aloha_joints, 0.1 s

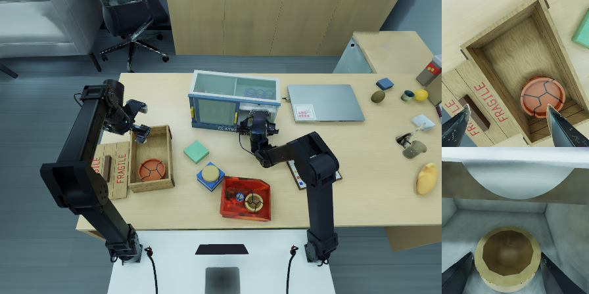R joints 25 124 60 46 30 8, 522 -144 52, 95 -9 -29, -8 -100 3, 75. L joints 4 98 94 -75 3 24, 358 323 161, 16 -5 -99, -35 -94 0, 83. Camera -113 30 866, 52 -2 -85, 0 -100 2
[0.067, 1.715, 1.647, -1.304, 0.047, 0.421, 0.94, 0.442, 2.164, 1.053, 0.810, 0.526, 0.136, 0.85]

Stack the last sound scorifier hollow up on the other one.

[0.067, 1.715, 1.647, -1.304, 0.047, 0.421, 0.96, 0.493, 2.069, 0.908, 0.862, 0.577, 0.162, 0.84]
